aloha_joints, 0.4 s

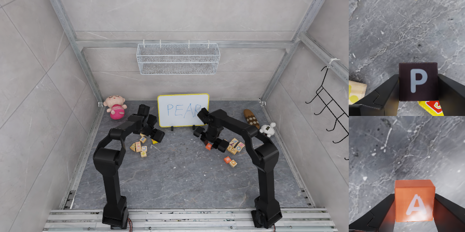R joints 27 122 93 -64 0 66, 347 -122 45, -3 -2 -100, -63 -78 4, 25. L joints -11 112 74 -29 10 18, 430 196 45, 35 -23 -91, -51 -86 2, 26. Camera -125 79 864, 64 -1 -76, -1 -100 1
[-0.185, 1.959, 1.294, -0.504, 0.166, 0.315, 0.30, 0.476, 2.121, 1.624, -1.114, 0.002, 1.161, 0.29]

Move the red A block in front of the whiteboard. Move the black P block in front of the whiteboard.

[-0.249, 1.871, 1.178, -0.449, 0.081, 0.131, 0.00, 0.528, 2.157, 1.679, -1.134, 0.005, 1.032, 0.00]
